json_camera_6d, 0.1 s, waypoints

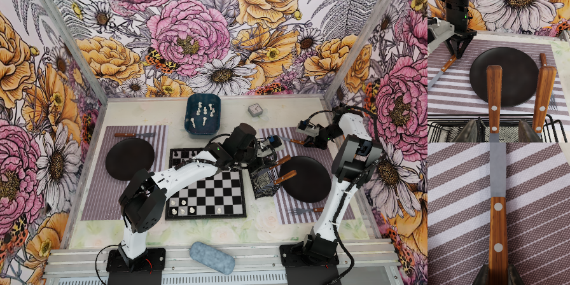R 420 4 1062, -43 35 83, 35 -79 51, 18. L 203 59 822, 85 16 50, 16 83 -53, 37. Camera 927, 0 -53 -85
{"right": {"position": [0.420, 0.004, 1.062], "rotation": [-0.832, -0.511, -0.217, 0.349, -0.786, 0.510], "gripper": 0.018}, "left": {"position": [0.203, 0.059, 0.822], "rotation": [0.497, -0.531, -0.686, 0.156, 0.833, -0.531], "gripper": 0.037}}

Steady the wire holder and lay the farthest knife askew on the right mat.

{"right": {"position": [0.420, 0.015, 1.074], "rotation": [-0.833, -0.505, -0.226, 0.339, -0.789, 0.513], "gripper": 0.012}, "left": {"position": [0.202, 0.059, 0.823], "rotation": [0.498, -0.530, -0.686, 0.155, 0.833, -0.532], "gripper": 0.038}}
